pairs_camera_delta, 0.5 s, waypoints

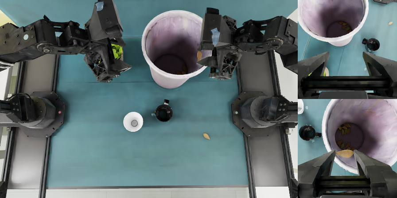R 150 -126 547, -47 1 88, 10 -99 7, 33. L -63 -120 510, 64 -2 77, 27 94 -20, 63. Camera 848, 1 -22 -98

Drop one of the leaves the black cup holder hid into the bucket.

R: position x=-13 y=-34 z=-18 rotation rx=+0.5 ry=-1.3 rz=+4.2 grip=-33 | L: position x=+0 y=+0 z=+0 rotation rx=+0.0 ry=+0.1 rz=-0.1 grip=+1
